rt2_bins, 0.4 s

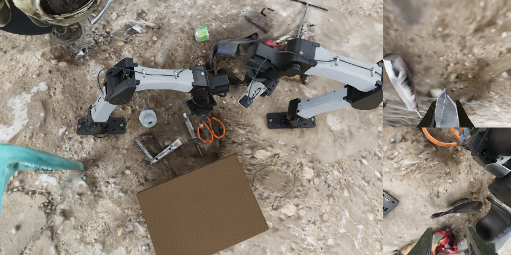R 63 -187 216, 8 27 -96, 58 77 27, 43. L 23 -26 50, -23 -8 -97, 38 -92 -1, 23. Camera -297 23 1026, 26 0 -96, -3 -100 -1

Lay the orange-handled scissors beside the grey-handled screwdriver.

0 146 116 133 136 126 99 133 130 87 105 134 128 129 255
